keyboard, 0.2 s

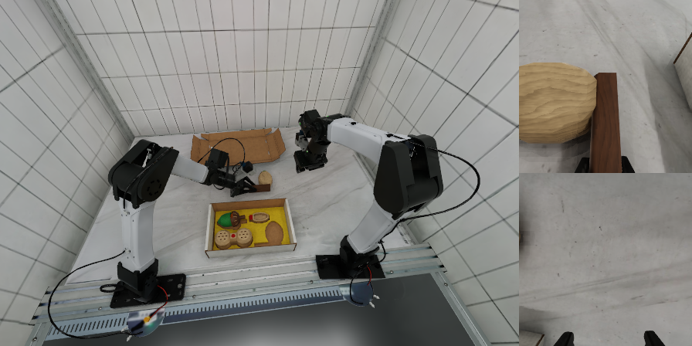R 170 563 516, -9 97 23, 96 3 27, 46. L -24 647 489, 87 48 5, 8 -5 -100, 17. Camera 675, 0 75 66, 100 0 0

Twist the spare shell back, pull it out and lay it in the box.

R> s1 x1 L> x15
